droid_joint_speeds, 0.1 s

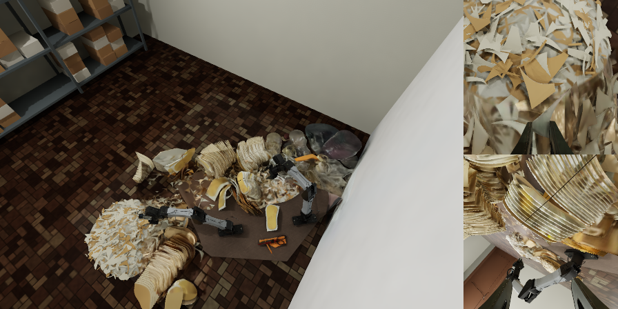R joints 30 104 109 -66 -34 88, 320 -15 291, 7 69 -72, -73 -45 -51, 61. L joints 78 140 139 -50 0 -9, 131 916 166, 13 60 -79, 99 -8 10, 18. Camera -552 382 1973, 55 -8 -83, -15 -99 0

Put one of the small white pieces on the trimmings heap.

[0.00, 0.00, 0.00, 0.00, 0.00, 0.00, 0.33, 0.00, -0.02, -0.02, 0.01, 0.00, 0.00, 0.86]
